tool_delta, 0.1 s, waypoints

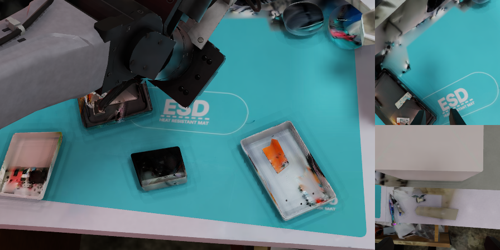R 365 387 257, 1 89 46, 100 2 -6, 92. L -73 605 400, 8 87 49, 75 27 -60, 26. Camera 703, -10 88 46, 99 11 0

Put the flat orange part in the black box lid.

R500500500 L499526489503486463501
